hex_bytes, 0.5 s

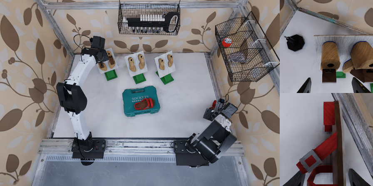R 446 913 314, 22 86 45, 92 -2 -40, 70. L -285 733 648, -24 77 59, 92 -1 39, 62. Camera 947, -2 88 47, 100 2 0

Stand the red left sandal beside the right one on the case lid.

8038078007F0802804B4C800800800800800800569
